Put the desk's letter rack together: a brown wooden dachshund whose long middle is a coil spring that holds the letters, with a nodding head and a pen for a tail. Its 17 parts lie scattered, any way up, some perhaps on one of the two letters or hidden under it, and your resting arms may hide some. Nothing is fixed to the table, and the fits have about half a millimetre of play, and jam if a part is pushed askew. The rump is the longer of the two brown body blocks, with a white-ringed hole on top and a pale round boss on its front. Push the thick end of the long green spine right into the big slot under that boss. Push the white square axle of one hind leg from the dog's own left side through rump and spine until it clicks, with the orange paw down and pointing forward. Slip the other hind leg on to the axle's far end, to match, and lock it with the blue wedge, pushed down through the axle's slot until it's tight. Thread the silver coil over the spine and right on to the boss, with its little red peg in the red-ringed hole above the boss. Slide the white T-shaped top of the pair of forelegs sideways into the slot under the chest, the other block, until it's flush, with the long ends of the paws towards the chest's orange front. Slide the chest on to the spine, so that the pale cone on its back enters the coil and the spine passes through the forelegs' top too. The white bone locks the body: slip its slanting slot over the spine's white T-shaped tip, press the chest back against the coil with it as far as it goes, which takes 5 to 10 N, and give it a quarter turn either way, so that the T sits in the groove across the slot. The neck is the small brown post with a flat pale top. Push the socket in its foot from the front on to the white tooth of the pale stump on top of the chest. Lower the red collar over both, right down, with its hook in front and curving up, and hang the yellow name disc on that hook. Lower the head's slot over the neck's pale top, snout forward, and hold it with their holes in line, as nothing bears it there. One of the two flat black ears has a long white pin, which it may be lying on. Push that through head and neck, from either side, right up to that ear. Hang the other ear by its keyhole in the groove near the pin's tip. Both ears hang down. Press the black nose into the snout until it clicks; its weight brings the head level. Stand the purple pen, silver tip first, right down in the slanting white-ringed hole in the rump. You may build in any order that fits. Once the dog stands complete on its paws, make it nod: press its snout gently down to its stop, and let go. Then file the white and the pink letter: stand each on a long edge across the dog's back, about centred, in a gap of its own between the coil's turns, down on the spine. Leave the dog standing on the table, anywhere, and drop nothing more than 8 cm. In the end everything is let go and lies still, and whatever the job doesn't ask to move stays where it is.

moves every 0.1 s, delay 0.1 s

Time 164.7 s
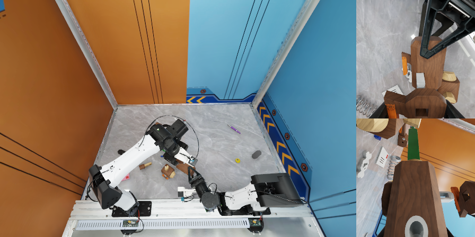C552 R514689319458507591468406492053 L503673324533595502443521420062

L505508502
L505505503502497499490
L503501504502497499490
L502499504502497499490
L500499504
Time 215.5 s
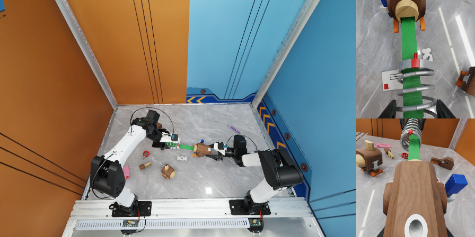C552 R539700348404520518515481597052 L490684350557582505479520404047

L542509505503495501490
R500501502 L538507505501495501490
R500501502 L533504505501495501490
R501501502 L524500506501495501490
R501500503 L519496506502495500490
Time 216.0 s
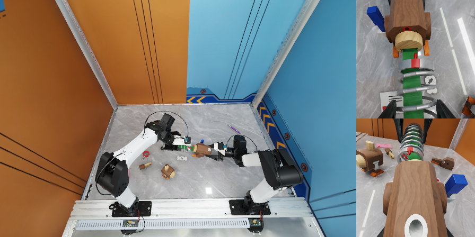C552 R539700348404519518514482597052 L503688349555583505480519404047

R500500502 L514493507503496500490
R500500502 L511493507503497499490
R500500502 L508494507503498499490
R500500502 L507494507503499499490
L507494507503499499490
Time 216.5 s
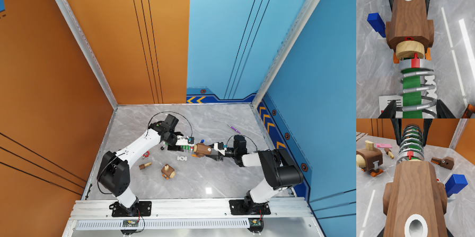C552 R539700348404520518515482597052 L506688349555583506483518403047

L506494507503499499490
L506493507503500499490
L505494506503500499490
L504495505
L502497504
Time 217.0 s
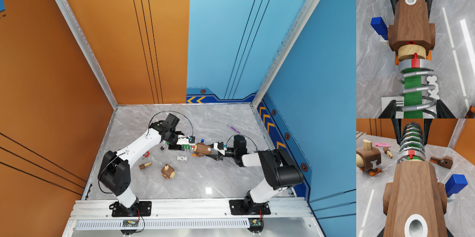C552 R539700349404520519516482597052 L507687350555583507483520403047

L501497503
L501498503
L501498503
L501498502
L500499502
hold
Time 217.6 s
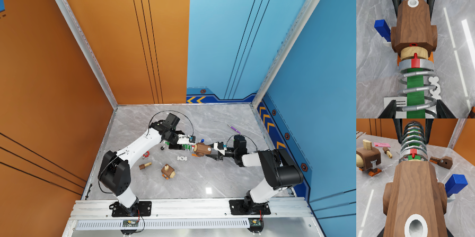C552 R539700349404520519516481597052 L508686350555583508483521404047

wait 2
L500501501
L501501501
L501501501
L502502501
L502501501
L502501501
L502501501
L502501501
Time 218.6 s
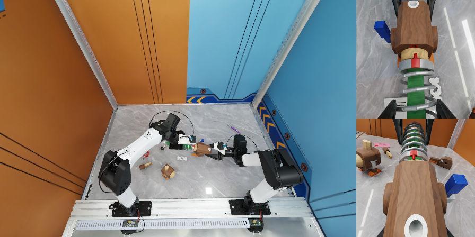C552 R539700349404520520516481597052 L509687351556583508483521404047

L502501501
L502501501
L501501501
L501501501
L501501501
hold
L503501501
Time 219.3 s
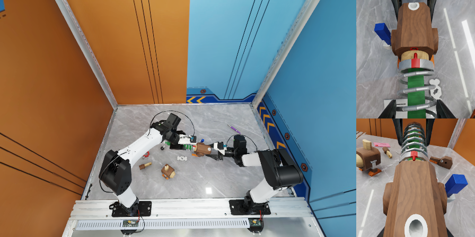C552 R539700349404520519516481597052 L509687351556583508483521404047

L504501500
L506501500
L507502499
L507502499
L508502499
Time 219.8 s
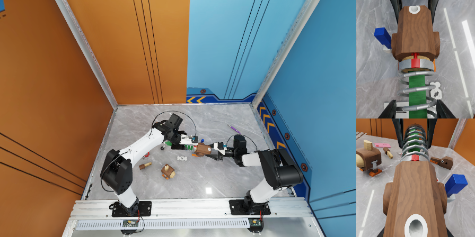C552 R539700348404520519515482597052 L512687350555583508483521404047

R499499500 L507500499
R499498500501500501490 L506500500500501499490
R499497500 L506499499
R498497500502499501490 L507499498500502498490
R498496499 L507498498500502498490
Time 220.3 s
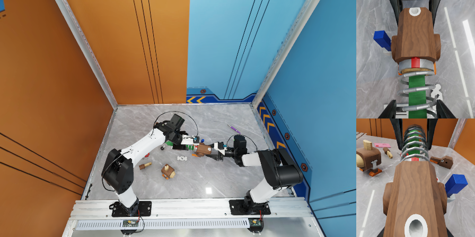C552 R539700349404520519516482597052 L513688350555583509484521404047

R498496499 L507498498500502497490
R499497500 L505499499500501498490
R500498500502500500490 L502499500
R500498500 L502500500500501499490
L501500500
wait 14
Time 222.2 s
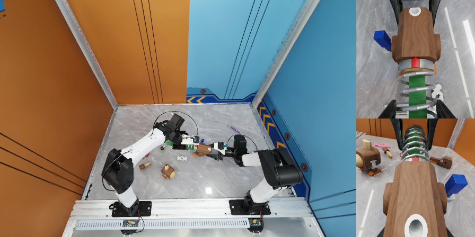C552 R539700349404520520516481597052 L513688351555583509483521404047

hold
L501500499499500500528
L501500499499500500528
L501500499499499500524
L497501500
R500502499 L496501500500498503500
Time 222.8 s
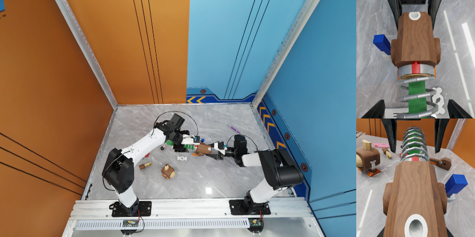C552 R539699349404519520516480597052 L514687351557582508483521404074

R500503499 L496501500500498503500
R500503499 L494499501501499503500
R500503500 L492496502501499503500
R500503499 L487489502501499502500
R500503499 L483481502
R500503499 L473471498501499503500
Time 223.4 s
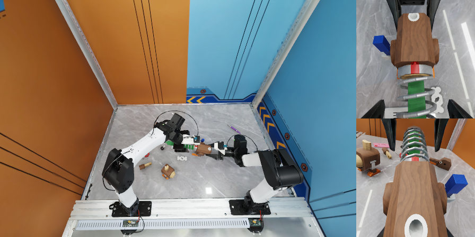C552 R539699349404519520516480597052 L514686350556582507482521404074

R500503500 L464460494502500503500
R502502502 L447464478501504507500
R504501504 L434474462499509512500
R512495515500501502490 L427496447495514517500
R520488526502501503490 L427514438492518520500
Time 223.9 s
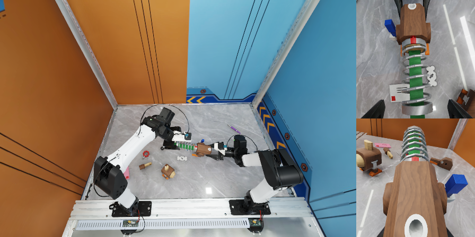C552 R539700348404519518515481597052 L497673345551586507478521405074

R522490536504504504490 L434536438491524523500
R519495539506506504490 L441549442490528525500
R506504526505506504490 L460555459493529521500
R498505518505506505490 L475557474496527517500
R495498513506506505490 L487548484499520512500
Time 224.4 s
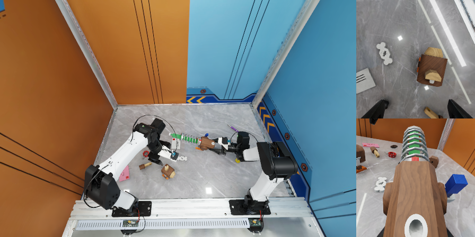C552 R545701359404515524521479596052 L481687329532594488452505413074

R494495510507507505490 L495540491500513508500
R497493510506508503490 L496526495502507504500
R500492511506509503490 L496518497502503503500
R502493512504509501490 L494512497501502503500
R503495512503508501490 L494508496500502503500
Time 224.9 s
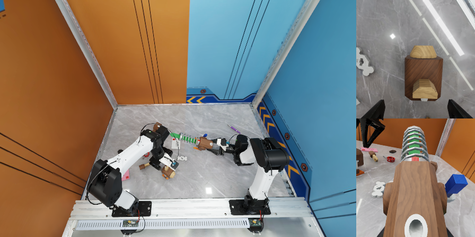C552 R542700359404508526523476594052 L481699327524596485441503420074

R504498512501508500490 L492506495499501503500
R504499512501508500490 L492506493498501503500
R503501510500507500490 L491506492498501504500
R503502508500505499490 L491506492497501504500
R502502505500503499490 L492504493498501503500
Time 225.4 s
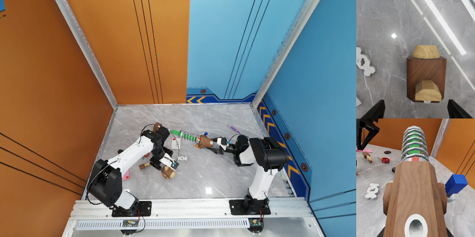C552 R543700361405507530527475593052 L481700327524596486440503420074

R501501503 L494501495
L495501495
L497499496
L499499498
L500498499
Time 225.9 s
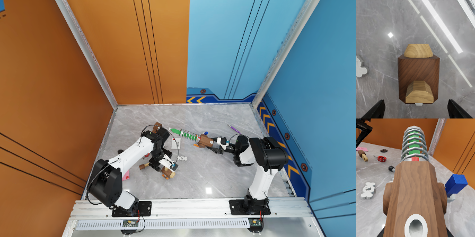C552 R543700362406508532530475592052 L479701325522596484439500420074

hold
hold
R500498500
R500497500
R500497500
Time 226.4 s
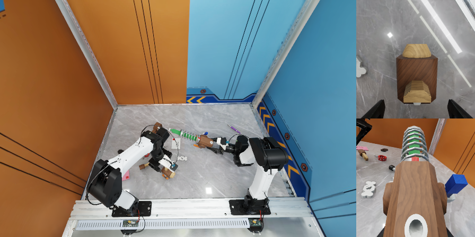C552 R543701362406508532529475592052 L479700325522596484439500420074

R500497500
R500497500 L502506499
R500497500 L503513498
R500497500 L504520497
R499497500 L507524498
R499497500 L508524501
R499497500 L509523503
R500498500 L509521504
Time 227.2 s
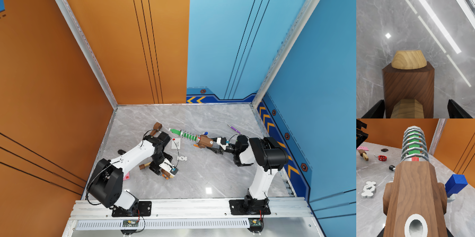C552 R543701362406508532529475592052 L479707322521596483438499421074

L509521504
L507519503
L506517503
L505513503
L504510503
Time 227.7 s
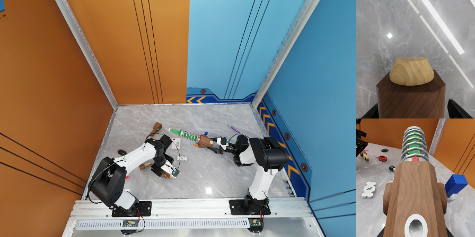C552 R543700361405508532529475592052 L481712322522596484438501421074

L503508502
L503508501
L502508501
L501506500
L501503501499499501460
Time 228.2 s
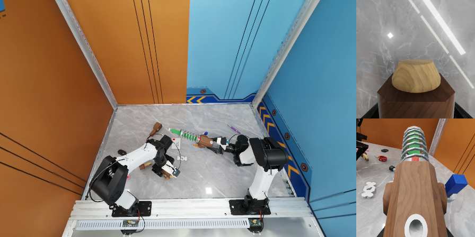C552 R543700361405508532529475592052 L482714323522596484439501421074

L501501501500500500460
L501500500500500500460
L501500500500500500460
L501500500500500500460
L501500501500500500460
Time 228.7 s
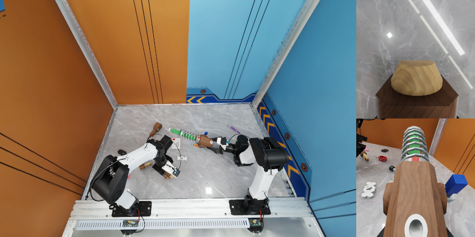C552 R543700361405508532529475592052 L482714323522596484440500420052

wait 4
R498500499 L500496501
R497500498500499500490 L500493501
R490500495500497500490 L497481505501498500490
R482500492500494500490 L494469508503497501490
R474500487500492500490 L480455519507490503490
R471500486500491500490 L466446527510483506490
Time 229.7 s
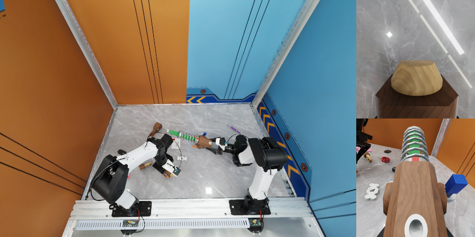C552 R539700359404508527524474594052 L482710325521597486441501419052

R471501485499491500490 L449441530513477508490
R472501485499491500490 L441440528514475510490
R473501485499491500490 L435443519513474512490
R473502484499492500490 L433445513513473513490
R474503483499492500490 L432446505513473514490
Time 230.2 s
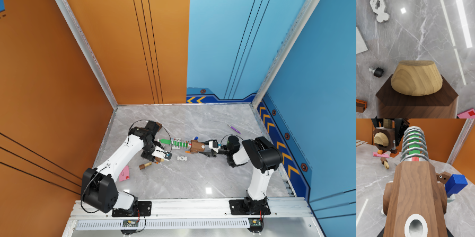C552 R527699352401507512510473596052 L462689338512599509469512406052

R475504483498492500490 L431445499513472514490
R480504488499494500490 L439450493512475514490
R484504491499496500490 L446455490511477513490
R490506494 L468469490509483510490
R494507497 L483480491507487507490
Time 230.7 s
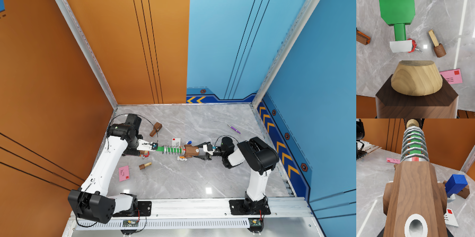C552 R520698346400506502501473596052 L443674339494597522494521402052

R497507500 L495488494505492505490
R498508501 L499491496505495503490
R499508502497501499490 L498491498505496502490
R499509502497501499490 L495491499505496501490
R499509502497501499490 L494491499504497501490
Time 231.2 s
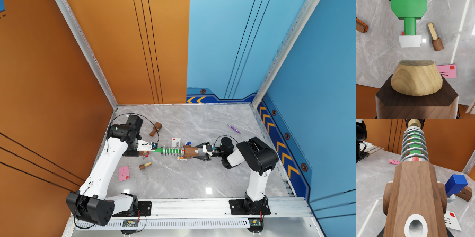C552 R519698345400506501500473596052 L443673337488597522500522402052

R499509502 L494491499504498501490
R499508502 L495491499504498501490
R499505502 L495491499504499501490
R499502501 L496491499504499501490
L497492499504499500490
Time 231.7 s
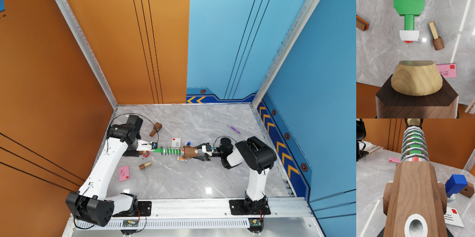C552 R519700345400507502500475597052 L442672337487596523501524403052

L498494500
L499498501
hold
hold
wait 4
L501501503499501500490
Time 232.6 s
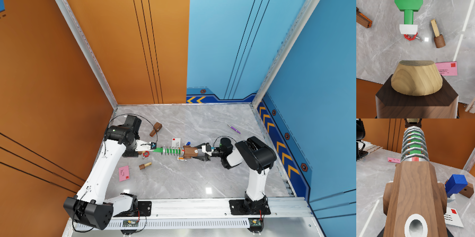C552 R518700345400507502500475597052 L442671336487596525502526403052

L502501505
L505502507
L508503508498503499490
L512504507
L514505505
L514505503
